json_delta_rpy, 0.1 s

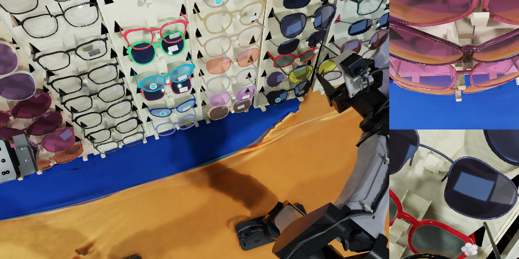R 293 -421 265, 96 11 -27, 22 -87 44, 61. L 273 273 304, 46 -1 -89, 0 -100 1, 92. Camera 47 -21 801, 34 -10 -94, -28 -96 0

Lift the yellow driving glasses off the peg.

{"right": {"position": {"x": -2.6, "y": -0.3, "z": 0.8}, "rotation": {"roll": 0.1, "pitch": -0.6, "yaw": 0.0}, "grip": 0.60}}
